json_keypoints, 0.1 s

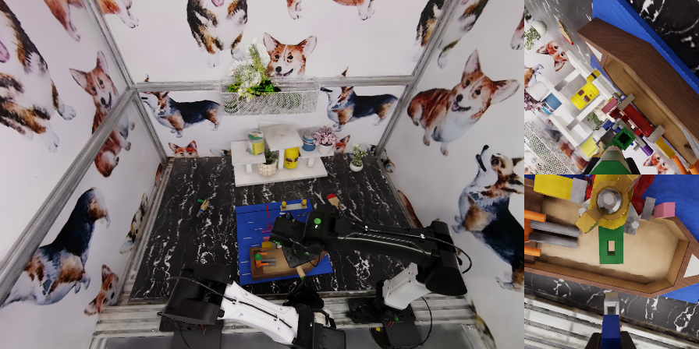R 132 -32 162, 21 6 -98, 32 -95 1, 10. L 63 -51 122, 84 -24 -49, -23 66 -72, 17. Camera -145 74 863, 66 -1 -75, -3 -100 -2
{"right": {"points": [106.7, -39.8, 279.4, 127.1, -18.3, 162.2, 136.8, -46.6, 162.5]}, "left": {"points": [-37.7, -21.8, 180.6, 58.5, -38.9, 108.6, 66.9, -62.9, 134.9]}}

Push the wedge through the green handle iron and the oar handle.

{"right": {"points": [109.0, -38.6, 302.3, 131.3, -21.9, 185.1, 137.7, -40.8, 185.4]}, "left": {"points": [-37.7, -21.6, 180.5, 60.5, -44.2, 114.6, 65.1, -57.3, 128.9]}}
